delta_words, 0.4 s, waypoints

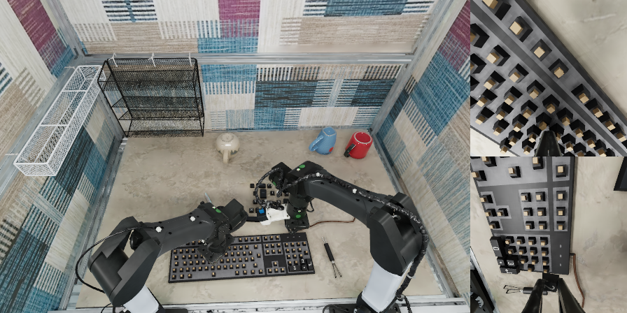R 164 810 357, -2 99 -17, 1 17 99, 15. L -71 870 297, -1 100 -3, 66 3 75, 0. Camera 899, -1 78 63, 100 2 0

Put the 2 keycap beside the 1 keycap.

R left 9 down 20 away 95 cw 1 tipright 1 close 15 L right 4 down 16 away 4 tipaway 1 tipright 1
